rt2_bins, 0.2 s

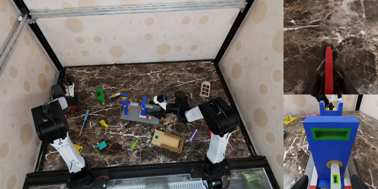R 336 -35 79, 23 94 -26, 97 -24 0, 62. L 470 434 14, 60 0 -80, 0 -100 0, 39. Camera -113 46 927, 54 -4 -84, -7 -100 0

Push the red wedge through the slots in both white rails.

0 128 128 128 128 128 128 86 128 128 128 128 128 128 160
